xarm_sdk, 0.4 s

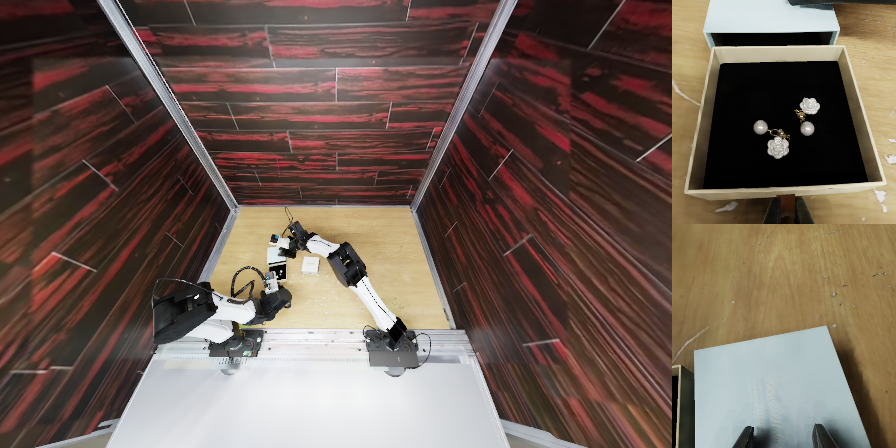R 383 198 49, 1 80 -60, 100 -1 0, 33. L 223 188 19, 82 11 -56, 14 -99 2, 10. Camera -110 -93 893, 63 1 -78, 0 -100 -1
right.set_servo_cartesian([382.5, 197.6, 49.1, 179.8, -53.5, 89.4])
right.set_gripper_position(296)
left.set_servo_cartesian([223.1, 187.9, 18.6, 177.8, -55.8, 10.0])
left.set_gripper_position(89)

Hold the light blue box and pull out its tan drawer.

right.set_servo_cartesian([381.5, 193.8, 40.3, 180.5, -51.9, 88.3])
right.set_gripper_position(286)
left.set_servo_cartesian([219.1, 197.9, 19.4, 180.2, -56.5, 9.4])
left.set_gripper_position(74)
